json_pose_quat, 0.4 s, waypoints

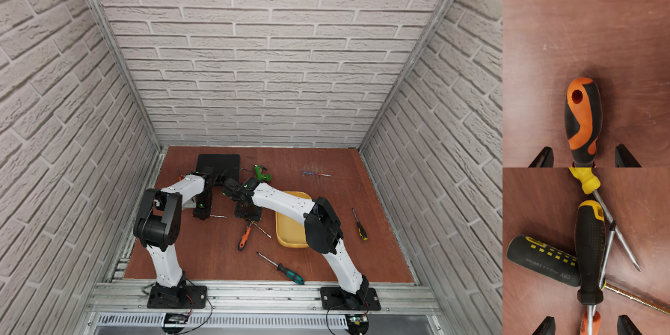R 284 56 71, 15 -2 -99, -22 -98 -1, 48. L 317 258 30, -2 13 -99, 100 -2 -2, 43. Camera -123 53 891, 63 0 -77, 1 -100 1
{"right": {"position": [0.284, 0.056, 0.071], "rotation": [0.004, 0.991, -0.112, 0.075], "gripper": 0.048}, "left": {"position": [0.317, 0.258, 0.030], "rotation": [0.052, -0.713, -0.698, -0.040], "gripper": 0.043}}

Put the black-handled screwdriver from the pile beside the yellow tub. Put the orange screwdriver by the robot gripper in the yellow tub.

{"right": {"position": [0.288, 0.054, 0.048], "rotation": [0.013, 0.992, -0.109, 0.068]}, "left": {"position": [0.316, 0.258, 0.021], "rotation": [0.052, -0.714, -0.697, -0.042], "gripper": 0.044}}
